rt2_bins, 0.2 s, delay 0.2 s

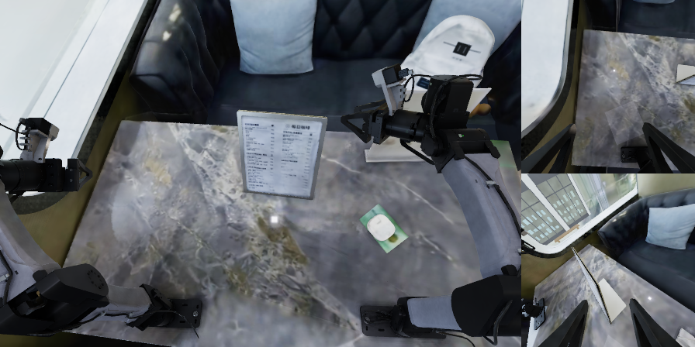R 420 -168 309, 53 76 -38, 67 -65 -35, 57. L 276 479 293, 46 -3 -89, 0 -100 3, 92. Camera 5 -5 847, 44 7 -89, 3 -100 -6

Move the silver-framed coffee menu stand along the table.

0 134 147 127 141 119 150 120 128 128 128 128 128 128 0
